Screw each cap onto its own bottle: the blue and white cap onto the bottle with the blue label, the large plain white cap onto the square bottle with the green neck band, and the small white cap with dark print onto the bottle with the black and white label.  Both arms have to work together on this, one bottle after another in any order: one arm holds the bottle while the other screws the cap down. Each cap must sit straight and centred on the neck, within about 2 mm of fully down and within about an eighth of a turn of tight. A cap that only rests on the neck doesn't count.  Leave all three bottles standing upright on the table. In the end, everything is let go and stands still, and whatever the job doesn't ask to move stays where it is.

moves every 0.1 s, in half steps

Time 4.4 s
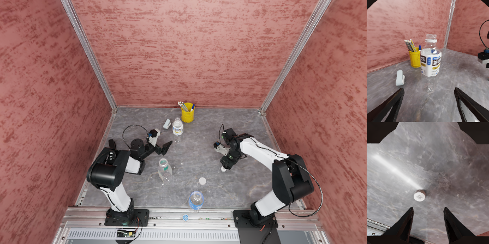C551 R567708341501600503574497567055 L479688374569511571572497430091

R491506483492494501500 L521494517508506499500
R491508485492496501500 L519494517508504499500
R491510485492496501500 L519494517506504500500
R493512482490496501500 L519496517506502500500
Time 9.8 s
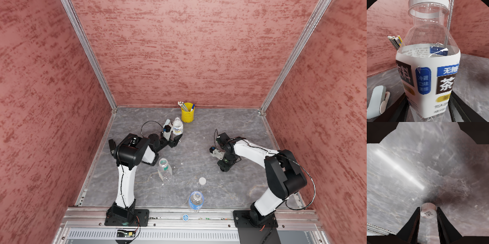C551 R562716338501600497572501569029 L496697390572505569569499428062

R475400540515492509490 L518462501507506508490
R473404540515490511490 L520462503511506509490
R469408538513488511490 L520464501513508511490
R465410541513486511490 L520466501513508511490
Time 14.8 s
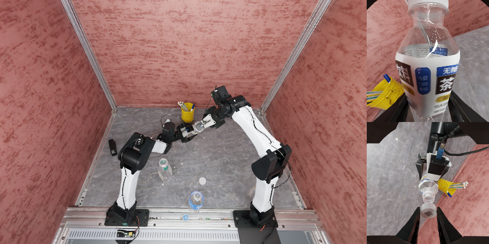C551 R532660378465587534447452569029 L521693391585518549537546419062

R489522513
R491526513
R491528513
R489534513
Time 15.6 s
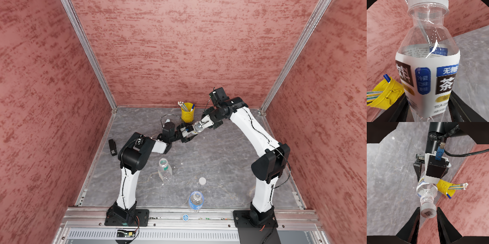C551 R531663380464587535448450569029 L521693391585518549537546419062

R495528510477546516490
R495528510468570524490
R495528508460586531490
R495528508454594535490
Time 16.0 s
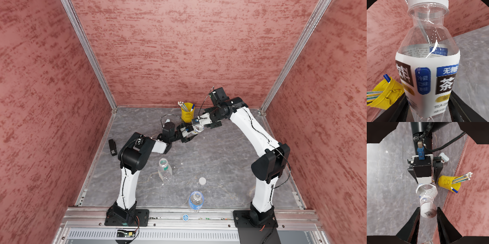C551 R530663380464586535477455586029 L521693391585518549537546419062

R495528508454600535490
R495528508453602538490
R495528508464576527490
R497528508475548516490
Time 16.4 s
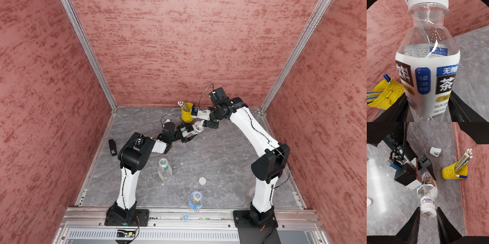C551 R530663380464586535520470593029 L521693391585518549537546419062

R497528508484526507490
R497528510488516501490
R497528508492510499490
R497528508492506499490
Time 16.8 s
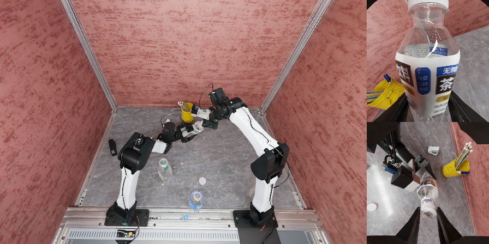C551 R530664380465587534528475593029 L521693391585518550537546419062

R497522508496504498490
R496514506
R498504504
hold
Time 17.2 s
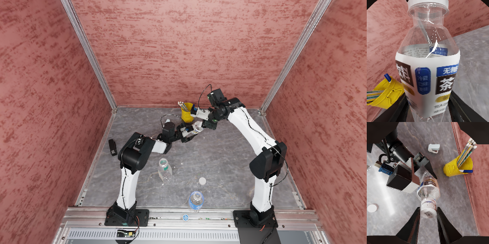C551 R530666380466588533530477593029 L521693392585518550538546419062

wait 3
R500502502485540515490
R500502502468580530490
R500502502455612543490
R500500502448628552490
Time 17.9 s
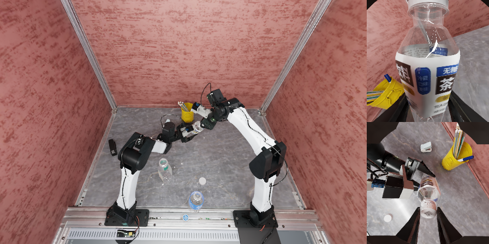C551 R530667381466588533555490583029 L521693391585518550537546419062

R502498502444638554490
R502498502442642556490
R502496502442644556490
R502496502442646558490
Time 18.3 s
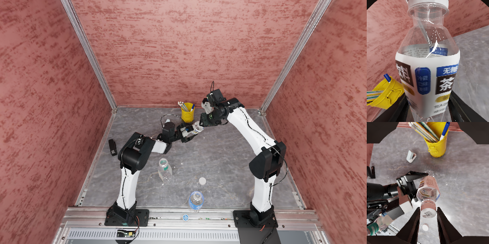C551 R529667380466588533592525529029 L521693391585518550537546419062

R502496502442646558490
R502496502440648558490
R502496502440648558490
R502496502440648558490
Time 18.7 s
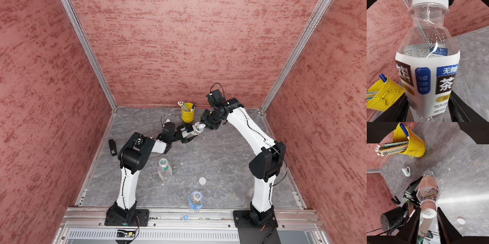C551 R529667379467589532576545454029 L521694390587520546535542416062

R501492508455620547490 L495492508506494502490
R501492510469588536490 L495490512508492501490
R503490512480562526490 L493488515510490501460
R503490512485546521490 L495488514510490501460
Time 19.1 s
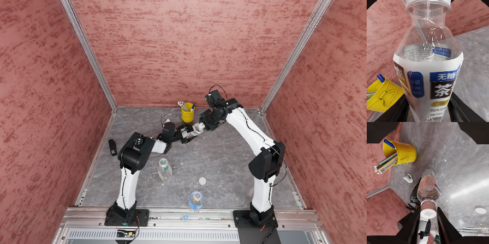C551 R528667379467589531557545431029 L521694389587520545534542416060

R505490512487542519490 L495488514508492501460
R505490512487540519490 L495488512508492499490
R505490512487538519490 L495488512508492499490
R505490512489536517490 L495490512508492499490
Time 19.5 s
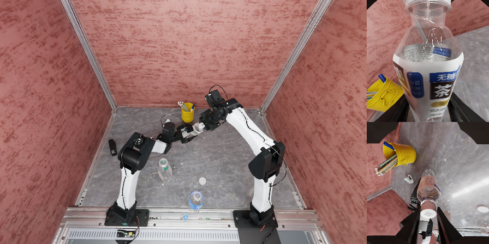C551 R528667379467589532553545429029 L521694390586520546535543417060

R505492510489534517490 L495490510506494500490
R505494508489532515490 L496492506504496500490
R505494508491530515490 L496494504
R504496506493524511490 L498496502
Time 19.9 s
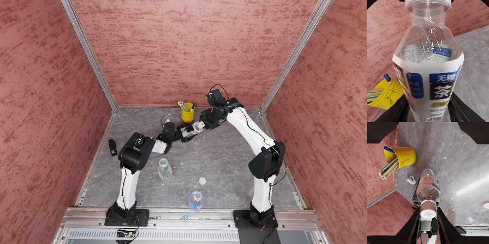C551 R528666380465588532546546424029 L521693391585518549537546419060

R504498502494516504490
R504500498496508500490 L501504492496504500490
R504502496 L503506488494506500490
R504504496502496494490 L505508488492508501490
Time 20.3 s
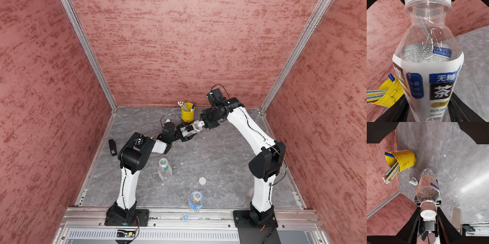C551 R528666381464587533536546419029 L520692393584517552540548422060

R504504496502494494490 L505508488492508501490
R504504496502494494490 L505508488492508501490
R504502496502494494490 L505508488494508500490
R504502496502494494490 L505506488494506500490
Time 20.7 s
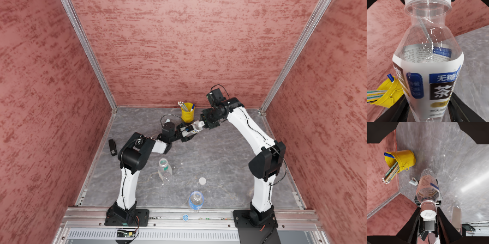C551 R528666381464587532535545418029 L520692392584517552539547421060

R504502498502494494490 L505506490494506500490
R504502498504494494490 L503506492494506500490
R502502498504494494490 L502506494
R502502498504492494490 L504506494
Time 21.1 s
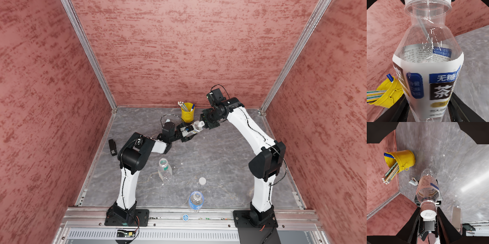C551 R528666380464587532535545418029 L520692392584518551539547421060

R502502498504492494490 L505506492
R502502500504494496490 L506506494
R502502500504494496490 L504504496
R502500500504496496490 L502504496
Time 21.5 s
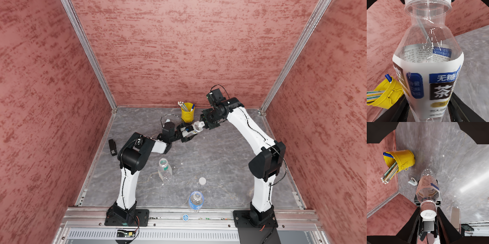C551 R529666380465588532537544418029 L521693391585518550537546420060

R502500502 L502502498
hold
hold
hold
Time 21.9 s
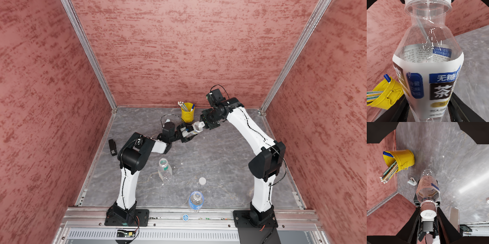C551 R529666380465588532539544419029 L521693391585519549537546419060

R500500502502500502514
R500500502500500502512
R500498502500500502511
R494490498 L498498504
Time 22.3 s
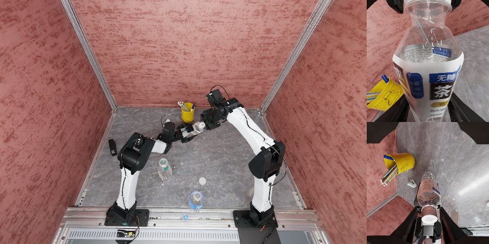C551 R530667381468589533539544419040 L521693390586519548535545418060

R490490495498498506500 L498498506
R488490495498498506500 L498498506
R497468486498498506500 L496498506
R508446477498498506500 L496498506
R518434469 L486498505498494494490
